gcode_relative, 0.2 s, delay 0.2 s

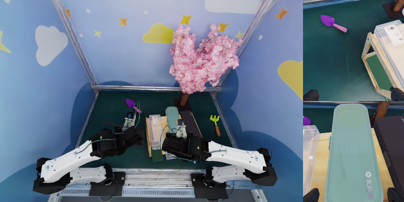R 185 -93 257, 80 1 -60, 2 -100 1, 91. L 177 150 302, 73 -12 -68, -17 -98 -1, 91. Camera -123 57 899, 64 -1 -77, 1 -100 2

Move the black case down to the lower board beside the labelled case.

T1 G91 G1 X-4.4 Y-2.8 Z15.2 A0.2 B-0.2 C-0.4 S92.0
T2 G91 G1 X0.0 Y0.0 Z0.0 A0.0 B0.0 C0.0 S91.6
